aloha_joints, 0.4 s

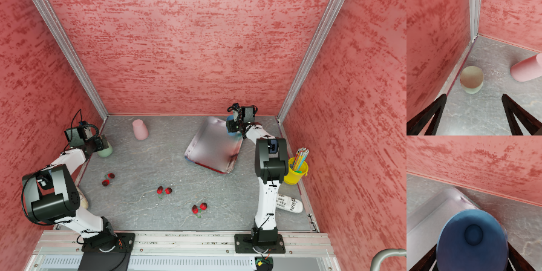R joints 3 124 92 -8 -10 -10, 587 -244 112, 74 21 -64, 30 -95 2, 79. L joints 21 91 55 -5 1 0, 414 463 144, 71 26 -65, 34 -94 1, 94. Camera -147 -69 895, 63 0 -77, 1 -100 1
[0.374, 1.587, 0.966, -0.085, 0.023, 0.005, 0.99, 0.054, 2.165, 1.600, -0.144, -0.175, -0.178, 0.83]

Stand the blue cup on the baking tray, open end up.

[0.380, 1.797, 1.016, 0.070, 0.028, 0.006, 1.00, 0.054, 2.199, 1.556, -0.066, -0.178, -0.174, 0.72]
